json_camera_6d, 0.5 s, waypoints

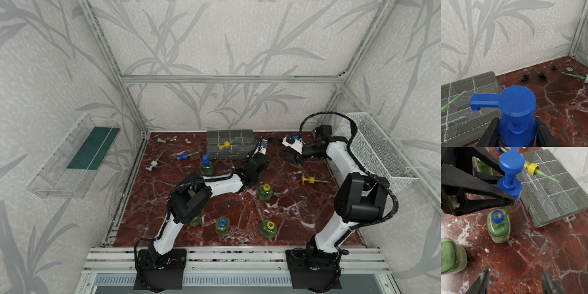R 301 38 858, -71 15 69, 35 -78 52, 47. L 194 20 878, 36 -56 75, 93 30 -23, 32. Camera 886, -1 -64 -77
{"right": {"position": [0.301, 0.038, 0.858], "rotation": [-0.611, -0.612, -0.502, 0.347, -0.777, 0.525], "gripper": 0.047}, "left": {"position": [0.194, 0.020, 0.878], "rotation": [0.100, -0.775, -0.624, 0.926, 0.301, -0.226], "gripper": 0.032}}

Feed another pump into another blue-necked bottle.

{"right": {"position": [0.301, 0.038, 0.858], "rotation": [-0.611, -0.612, -0.502, 0.347, -0.777, 0.525], "gripper": 0.046}, "left": {"position": [0.187, 0.010, 0.845], "rotation": [0.054, -0.744, -0.666, 0.898, 0.328, -0.294], "gripper": 0.000}}
